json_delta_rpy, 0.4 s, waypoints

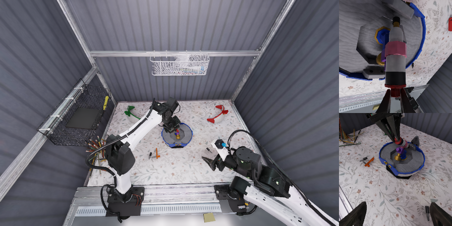R 157 -150 210, 63 61 -49, 69 -72 -1, 89. L 307 5 181, 4 -44 -90, 41 -81 42, 12. Camera -59 56 792, 64 -1 -77, -2 -100 -1

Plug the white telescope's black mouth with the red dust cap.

{"right": {"position": {"x": -0.1, "y": 0.0, "z": 0.2}, "rotation": {"roll": 0.1, "pitch": 0.0, "yaw": 0.0}, "grip": 1.00}, "left": {"position": {"x": 1.2, "y": 0.7, "z": -0.1}, "rotation": {"roll": 0.5, "pitch": -0.6, "yaw": -0.1}, "grip": 0.27}}
